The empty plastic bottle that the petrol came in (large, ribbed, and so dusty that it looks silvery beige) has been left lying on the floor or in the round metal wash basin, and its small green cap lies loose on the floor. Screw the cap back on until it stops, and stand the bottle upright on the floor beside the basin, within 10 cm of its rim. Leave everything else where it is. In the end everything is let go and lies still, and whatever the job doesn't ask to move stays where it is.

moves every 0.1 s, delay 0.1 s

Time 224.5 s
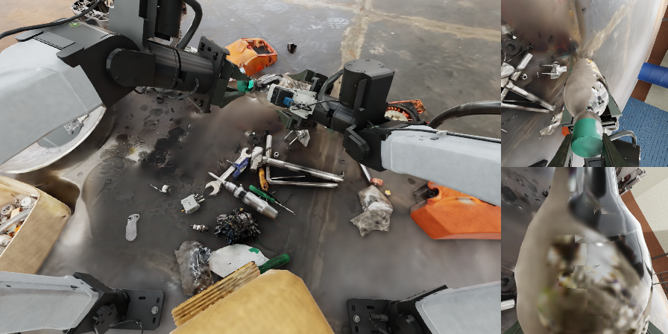C562 R512595346438532572527423558074 L492577334569558543542419541026

R491499496501496501490 L506506498524523516490
R492499496500496501490 L506506498525523516490
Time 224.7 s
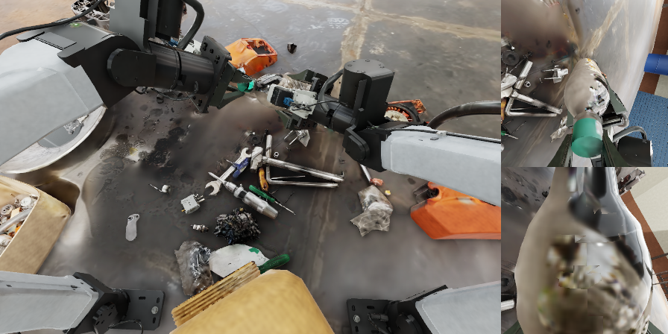C562 R512595346438532572527423558074 L492577334569558543551419528026

R493500496500496501490 L505506499525523517490
R493500496500497500490 L505507499526523517490
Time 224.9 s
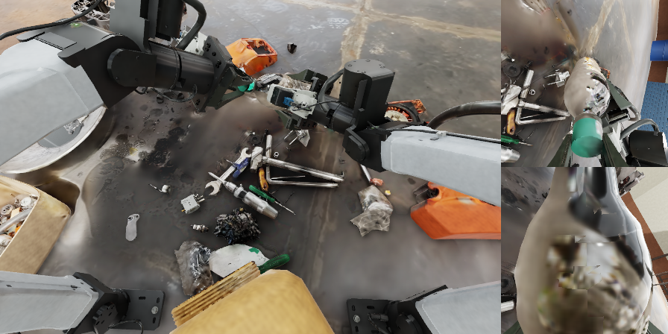C562 R512595346437531571528423558074 L492577334569558542559420513026

R494501497500497500490 L505506499526524517490
R494501497 L504507499526523517490
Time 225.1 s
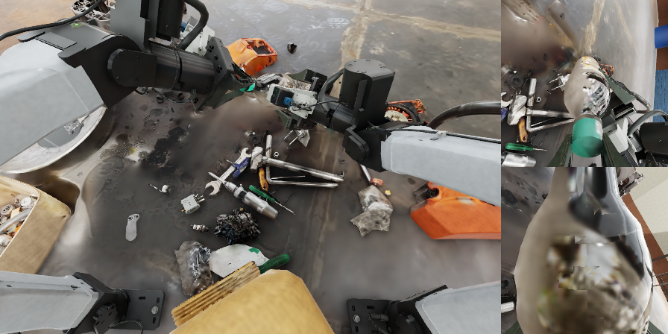C562 R511595346437531571527423558074 L493577334569559542565424498026

R495501497 L504506500526523517490
R495501497 L504506500526523517490
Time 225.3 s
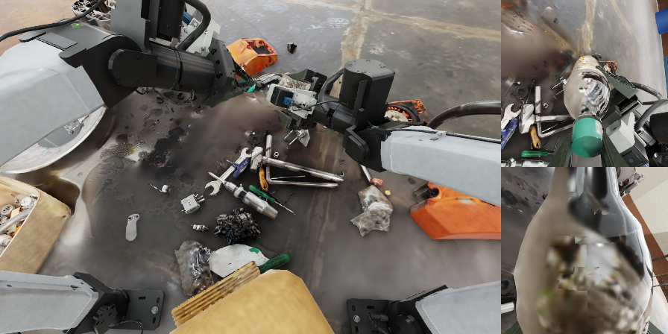C562 R511595346437531571527423558074 L493577334569559542570430482026

R495501497 L504506500534530522490
R494502497 L504506500542537527490
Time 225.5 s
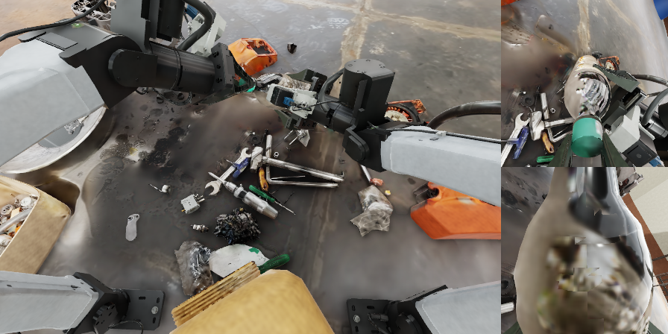C562 R511595346437531571528423557074 L493577334569559542572440466026

R494502497 L504506499549542531490
R495502497 L504506499552544533490
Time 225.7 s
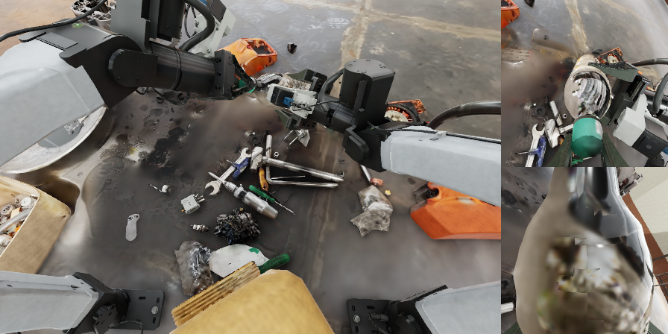C562 R511595346437531572528423557074 L493577333569559542569465436026

R494502497499497500490 L504506499553546534490
R494502496499497500490 L504506499555547535490
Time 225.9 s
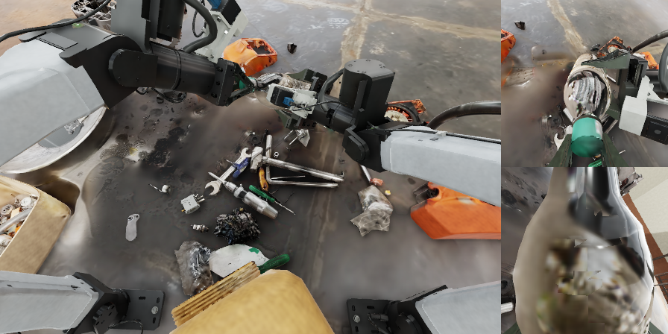C562 R511595346437531572527422557074 L493577333569560542561485422026

R494502496499497500490 L504505500556548535490
R494502496499497500490 L504505500557549536490
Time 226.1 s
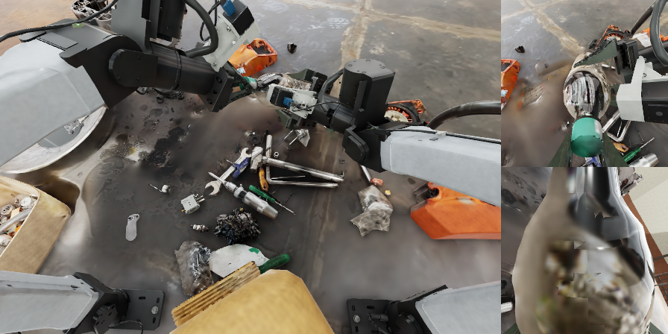C562 R511594346437530572527422556074 L493577333568560542546510412027

R494503496498497500490 L501503498545539529490
R494503496498497500490 L499501496534530522490
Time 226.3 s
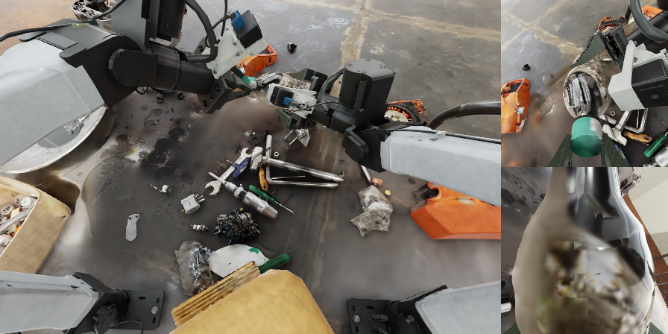C562 R511594346437530572527422556074 L493577333568560542529532410027

R495503496498497500490 L497498494523522515490
R496501497 L495495492516516510490
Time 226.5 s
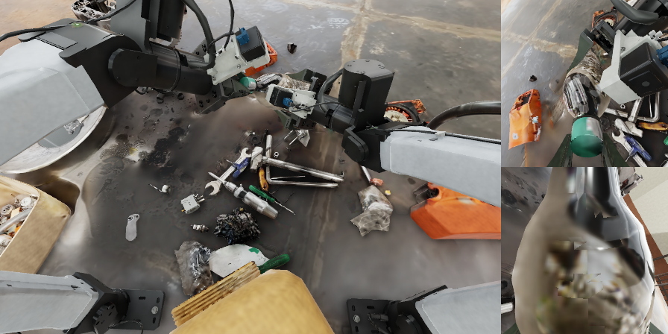C562 R511595346437531571527423558074 L493578332567561542518542411026

R497500499 L496493493512512506490
R498499500 L498493494511510504490
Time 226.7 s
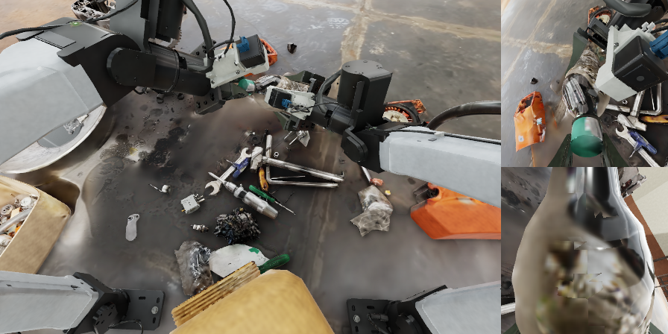C562 R510595345436532570526423558074 L492578332566562542514544411026

L499493495510509503490
L499493495509509503490
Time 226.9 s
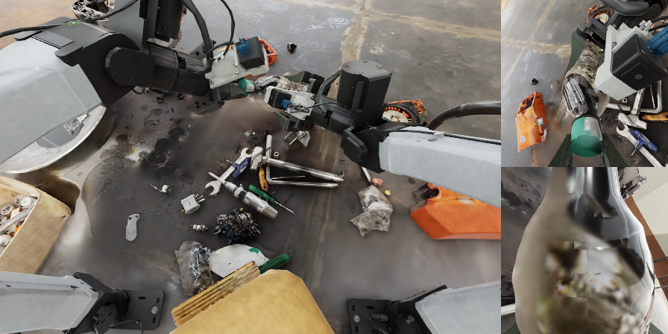C562 R510595345436532570526423558074 L492578332566562542514545412026

L499493495509509503490
L499493495509509503490
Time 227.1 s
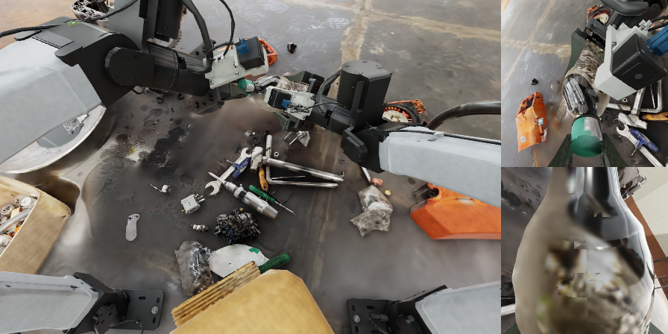C562 R510595345436532570526423559074 L492578331566562541513545412026

R501499501 L499494496508508502490
R501500501 L500495496507507502490
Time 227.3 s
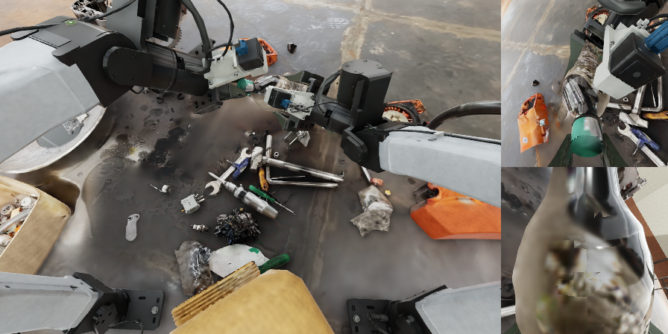C562 R509594345435531569526423559074 L492577331567562542511547413026

R502502501 L500497496505506502490
R503503501 L501499497504505501490
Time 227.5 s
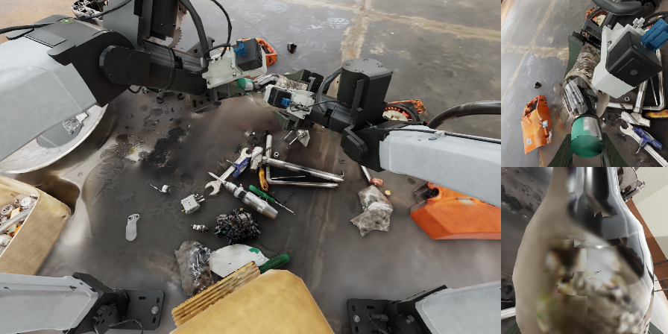C562 R509594345434530569526423559074 L491577331567561542509549413026

R503503501 L501499497503503501490
R503503502 L501499497
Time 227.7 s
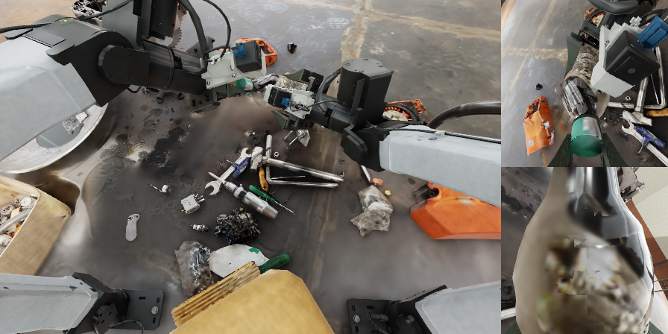C562 R509594345434530569526423559074 L491577331568561541508550414026

R504503502 L501499498
R504503502 L501500498
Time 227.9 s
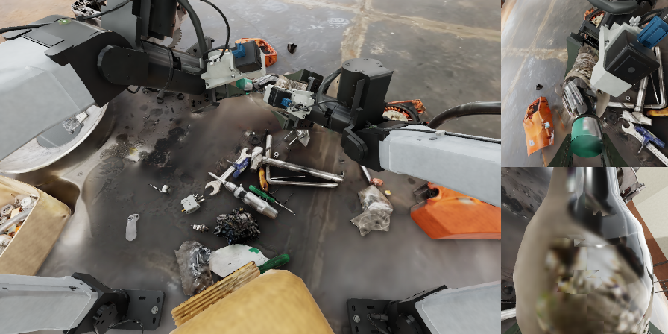C562 R509594345434530569526423559074 L491577331568561541507550414026

R504503502 L502500498
R504503502 L502500498
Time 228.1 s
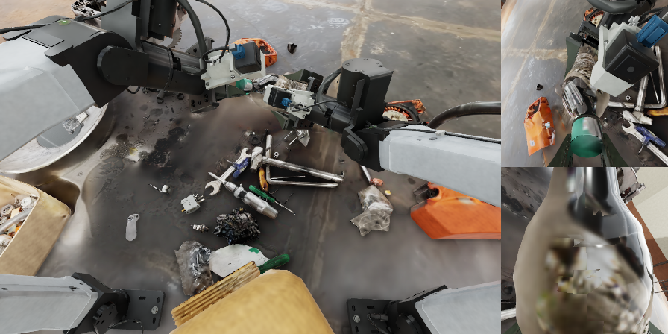C562 R509594345434530569526423559074 L491577331568561542507551414026

R504503502 L502499498
R504503502 L501499499
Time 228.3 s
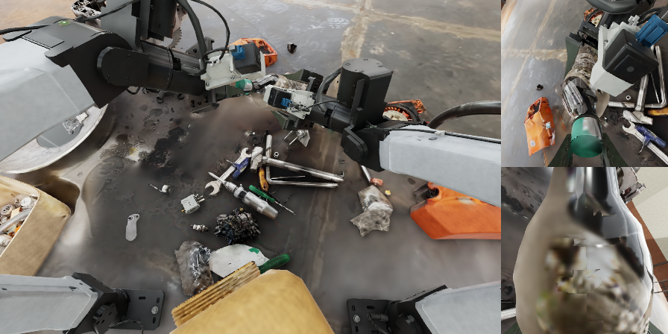C562 R509594345434530569526423559074 L491577331568561542507551414026

R503503502 L502499499
R503503502 L502499499
R503503502 L501499499500501500535
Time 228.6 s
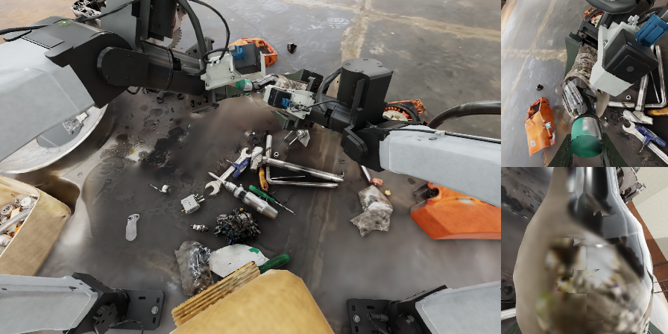C562 R509594345434530569526423559074 L491577331568561542507551414026

R503503502 L501499499500501500535
R505501504500503500490 L499501500496497498521
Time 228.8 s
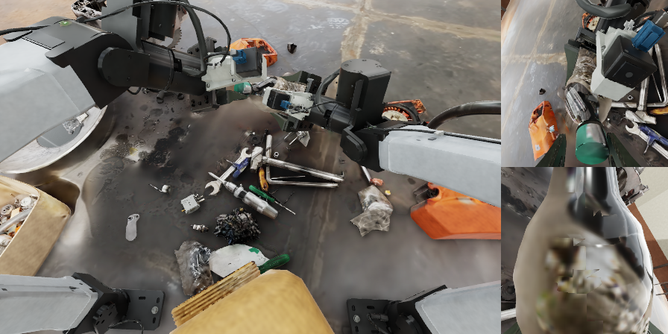C562 R506596343431532565521423560074 L493575329570559540499557418059

R513496509500507502490 L493505505493492498500
R513496509500508502490 L493506507492491498500
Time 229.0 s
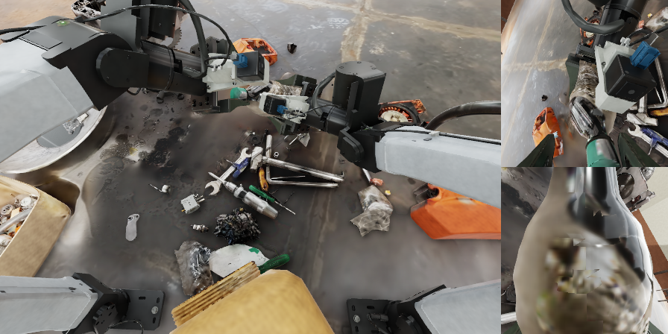C562 R506596342431532565520423560074 L494575329571559539498558418060

R511496508500507502490 L493506507492491498500
R511496507500507502490 L484498499492491498500
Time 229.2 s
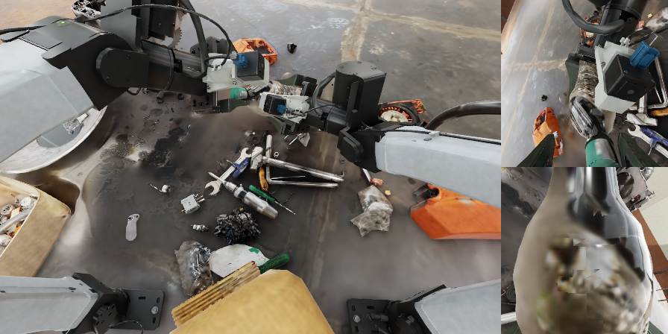C562 R506596343431532565521423560074 L494575329571559539499557418060

R509497506500505501490 L475490492493492499500
R506497503500503501490 L463485488496490499500
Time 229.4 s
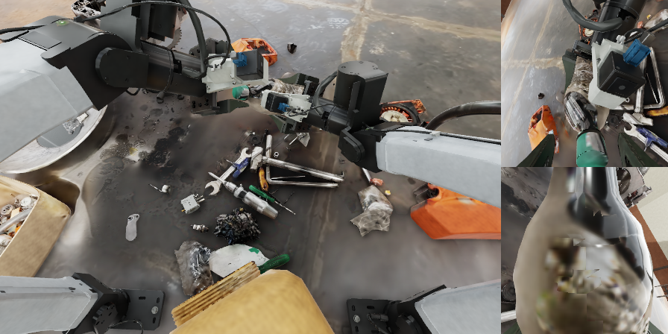C562 R508596344434532568524423560074 L491576327569562538500553415060

R502497501 L458482487499488499500
R500496500 L470491490498491499500
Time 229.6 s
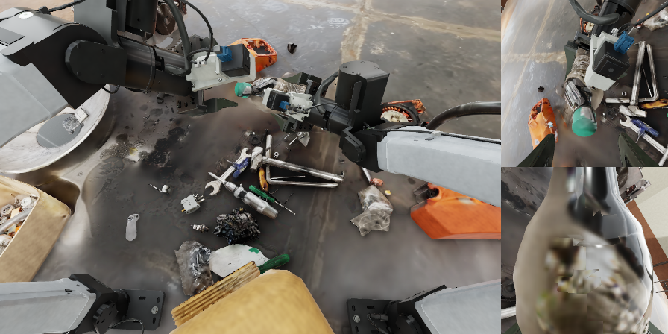C562 R509596345434532569525424559074 L485570325568559543505555417060

R484495500498498504490 L471507493495489501506
R469493500495497507490 L468519495493486502506
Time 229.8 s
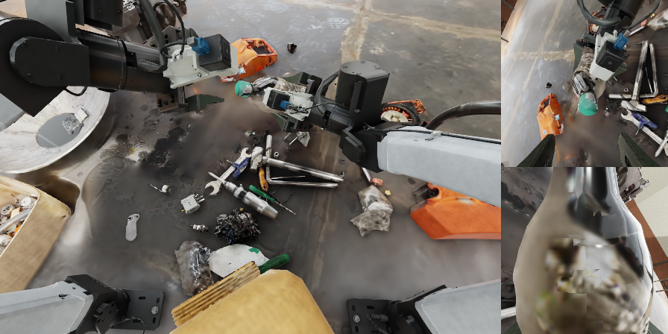C562 R509596345434532569526424560074 L481567323567558546507556418062

R457490502492496510490 L460522494493482503500
R463490503494496509490 L470514496495485502500
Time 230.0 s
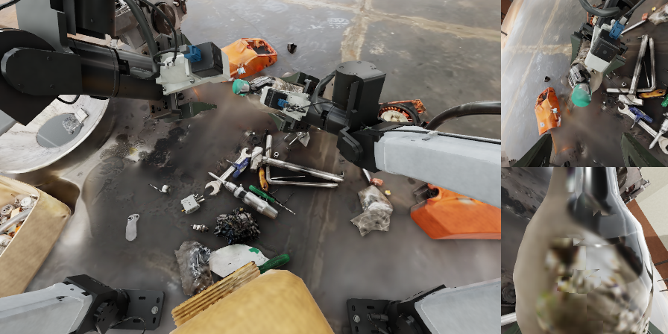C562 R502595344431531566529428563074 L475570322562561550512555417065

R464491504493497509490 L469512495495484501500
R460492505491496510490 L466516495494483501500
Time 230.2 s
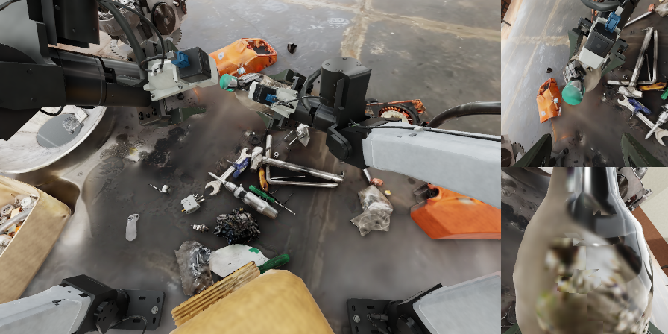C562 R499594345430530565531431565074 L472570321560561552515555418065

R450491504490495512490 L459519493493480502500
R462493502492496509490 L469515496494485501500
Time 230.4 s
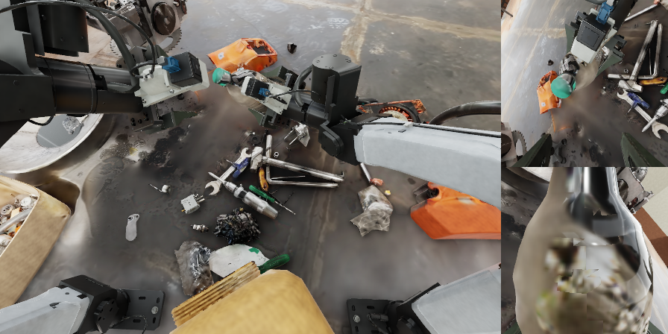C562 R491593345426529561533437570074 L466572319554562557522555419065

R463494502492496509490 L469515496495484501508
R459492503492496510490 L465518495494483502508
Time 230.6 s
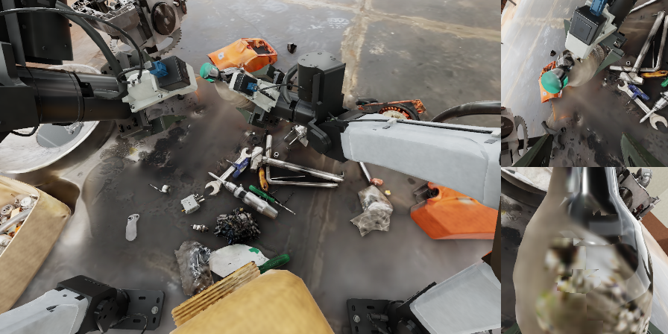C562 R488592346425528560535440572074 L463572319552563559525555420069

R450491503490495512490 L459520492494480502500
R461494500492496509490 L469515495495484501500
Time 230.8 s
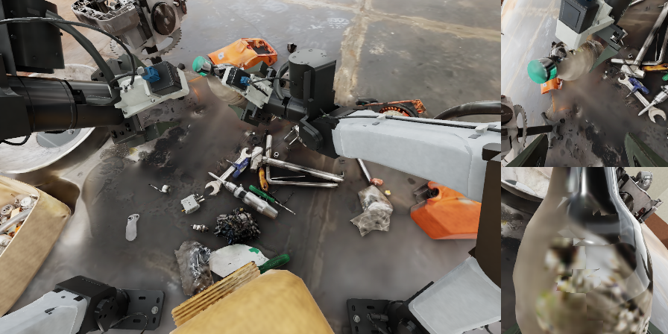C562 R481591346423527557536445575074 L457574317546564562530554422072

R462494500492496509490 L469516495495484501505
R459493501492496510490 L465518494494483501505
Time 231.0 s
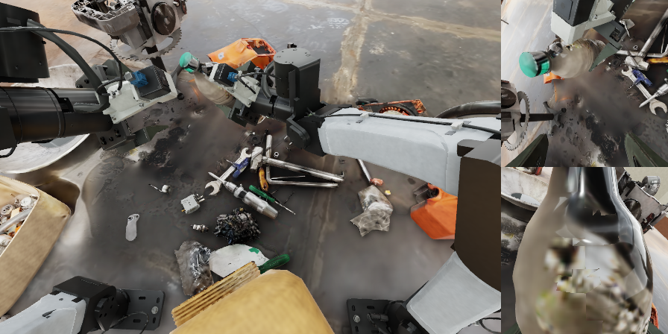C562 R477591346421526555538449578074 L454574316542564564534555424074

R451493501492495511490 L458521492494481502500
R447495498491495511490 L457519491495480502500
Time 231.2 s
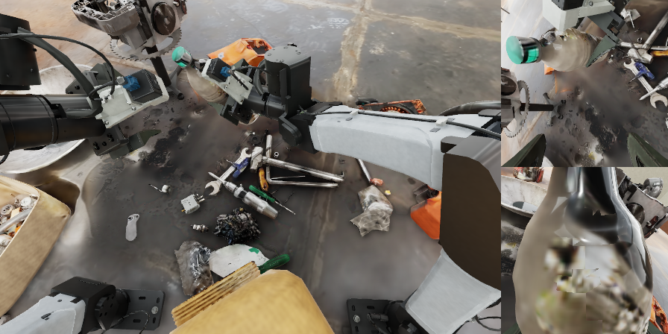C562 R469591346418523552539456581074 L446576315534566567540555427076

R447495498491495511490 L456519490495479502500
R449494498491495511490 L457519490494480502500
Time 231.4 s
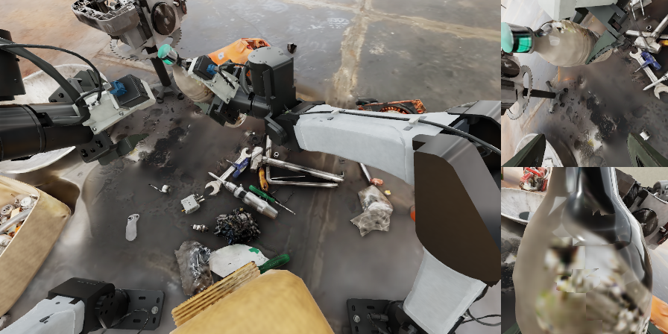C562 R463591346416522550539461583074 L442578313529566569544555429076

R450494497492496511490 L457519490494479501508
R450496496492496511490 L457520490495479501508
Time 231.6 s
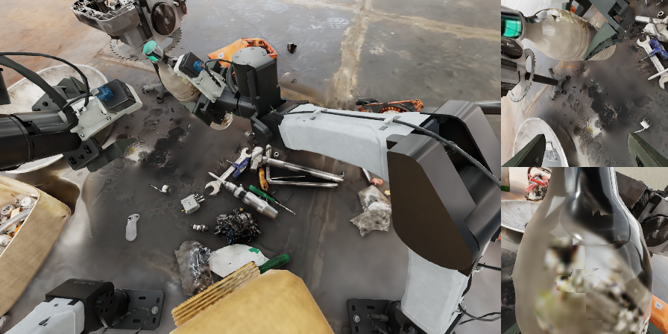C562 R456590346414520547539467586074 L435579312521567571549555433080

R451497495492496510490 L458520489495480501500
R450500495492496509490 L457520488495480501505
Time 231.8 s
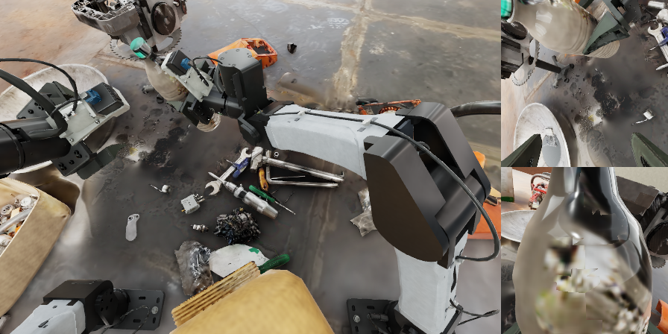C562 R448590345412517544539472588074 L429580310514568572555556438084

R450501494493497509490 L457520488495480501505
R453502494493497508490 L459521488494481501500
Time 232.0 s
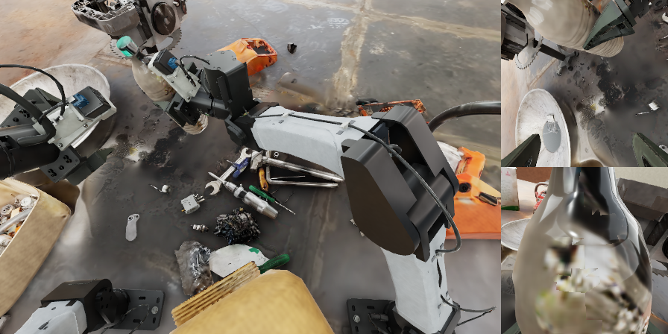C562 R440590345410514542539478590074 L421582308504568573561556444088

R453504492493497508490 L459521488494481502500
R452504492493497508490 L458521487495481502500
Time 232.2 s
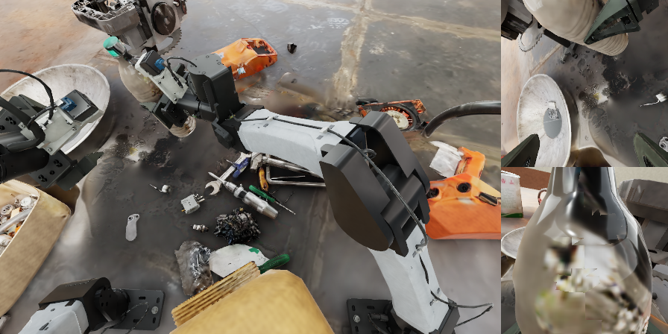C562 R433590344409511540538483591074 L415584307497569572565556449088

R454505492493498507490 L459520487495482502500
R453507491493497507490 L472515491496488501500
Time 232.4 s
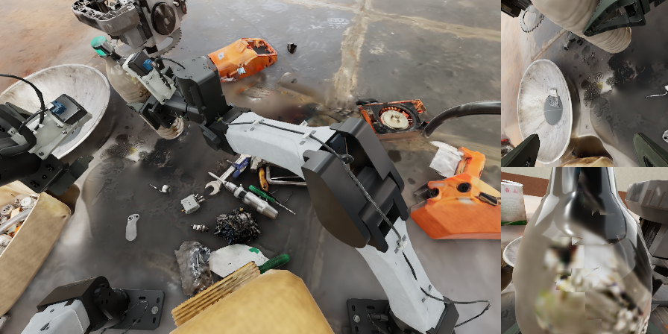C562 R428591343408509539538486592074 L410586305491570571568556453088

R452508491493497507490 L485511495497493500500
R456508492493497506490 L493510498497496500500
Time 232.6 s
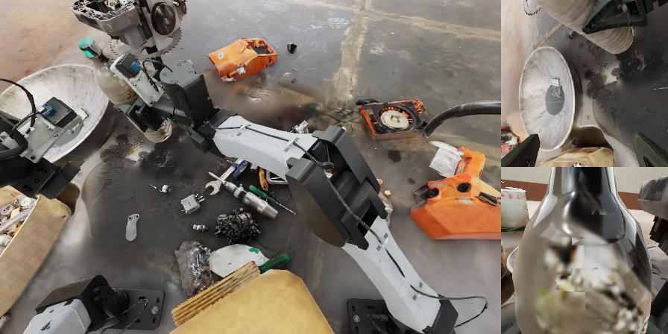C562 R420591343408506538537491592074 L407586305489570570569556455088

R464514492494498505490 L495509498497496499500
R472517492496498504490 L495509498497496499500
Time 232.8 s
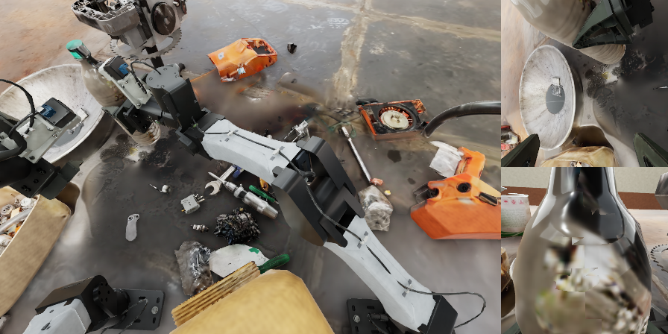C562 R414593342407505536536495593074 L407586305488570570569556455088

R479517494497499503490 L495509499498497499500
R486519495 L496509499498497499500
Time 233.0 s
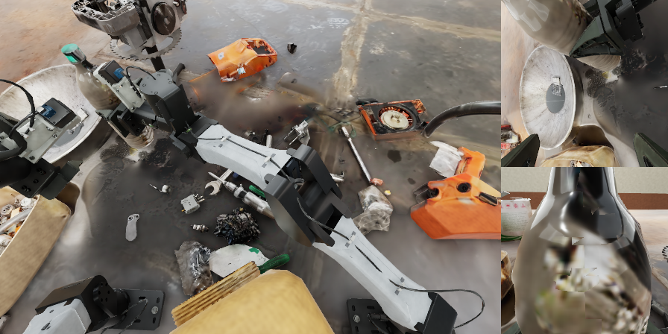C562 R412596342407504536536497593074 L407587304488571570569556455088

R491517495 L497506499
R493515495 L498503500
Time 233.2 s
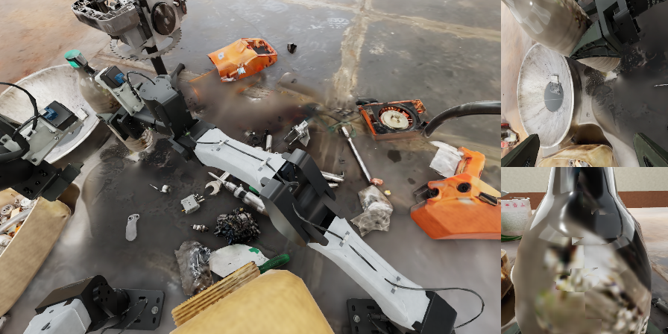C562 R411598342407505536536499593074 L407588304487571569570556455088

R493514494 L499502501
R493517494
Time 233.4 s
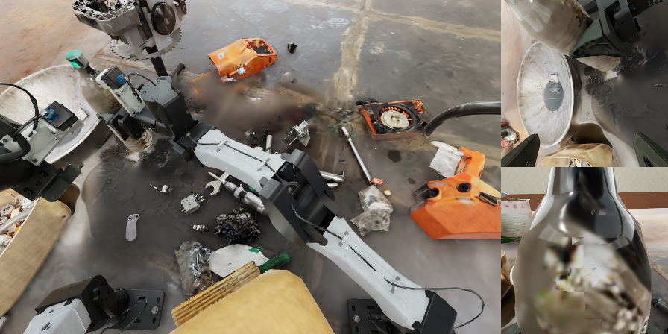C562 R411597342407502536536498593074 L406588304487571569570556456088

R493522494
R493525494
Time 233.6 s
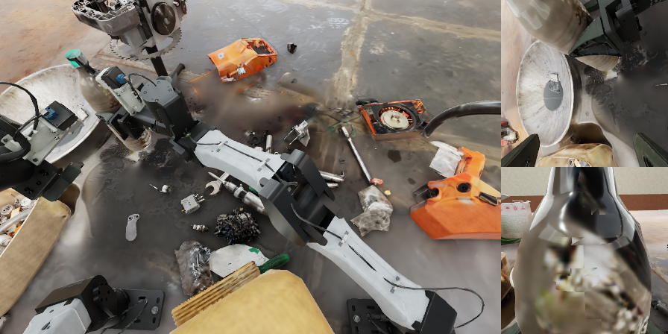C562 R411597342407502536536498593074 L406588304487572568571555456088

R493526494
R493527494
